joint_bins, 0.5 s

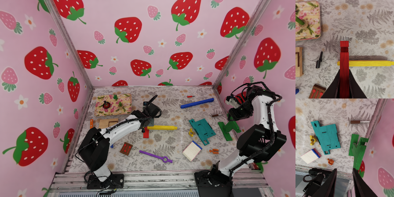R joints -29 99 98 -86 -4 -41, 286 -451 200, 8 4 -100, 20 -98 -2, 39. L joints -44 97 72 -41 -20 -37, 324 74 131, 52 -3 -86, -4 -100 1, 16. Camera -107 71 893, 63 -1 -78, -2 -100 0

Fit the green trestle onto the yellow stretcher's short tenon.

120 145 145 126 134 131 103 128 128 128 128 128 128 0
